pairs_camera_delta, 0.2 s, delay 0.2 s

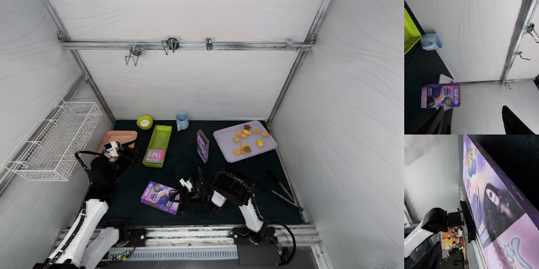R -143 339 852, -97 24 10, 22 60 77, 67. L -284 52 757, 43 -66 62, 15 -62 -77, 70. Camera 927, 1 -63 -78

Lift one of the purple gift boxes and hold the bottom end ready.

R: position x=-14 y=-3 z=+3 rotation rx=+0.0 ry=+1.2 rz=+0.6 grip=-1 | L: position x=+0 y=+0 z=+0 grip=+1
